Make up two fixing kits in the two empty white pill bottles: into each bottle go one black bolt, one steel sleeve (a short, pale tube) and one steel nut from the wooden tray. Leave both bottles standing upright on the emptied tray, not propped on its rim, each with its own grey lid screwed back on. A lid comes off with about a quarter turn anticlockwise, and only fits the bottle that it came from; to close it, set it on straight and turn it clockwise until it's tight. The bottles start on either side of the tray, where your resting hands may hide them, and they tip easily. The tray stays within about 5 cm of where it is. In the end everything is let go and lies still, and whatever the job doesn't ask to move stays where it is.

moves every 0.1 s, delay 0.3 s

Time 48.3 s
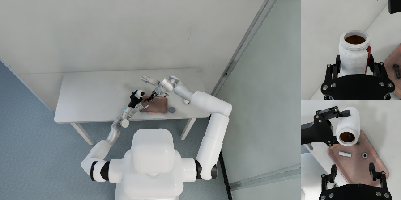C559 R511777423465590527554497584066e594698354 L489787437542497591567569471052e422780307

R533512495497494491500
R531512495497494491500
R532513493496493490500
R529511495497494491500
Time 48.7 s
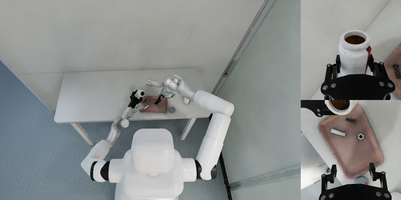C559 R525783420475595518545495589066e595695353 L489787437542497591567569471052e422780307

R529512496497493490500
R531514495496491488500
R520509498497495492500
R518513499497500496500e505512502
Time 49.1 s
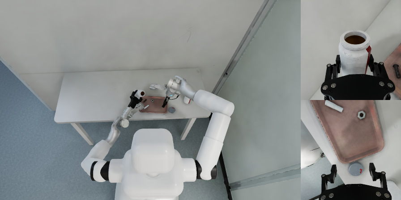C559 R537789417487598511535494594066e593693353 L489787437542497591567569471052e422780307

R520519498497502497500e511519503
R518523495496504499500
R510513497498502500500
R507512499499502499500
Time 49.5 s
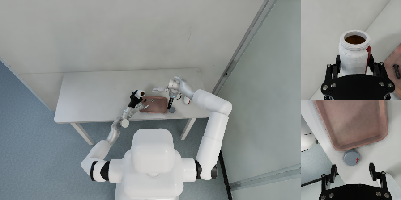C559 R547794416497600506529495596066e591694354 L489787437542497591567569471052e422780307

R504514499498502499500
R504515499e502515503
R503512500e504514502
R500509499499501501500
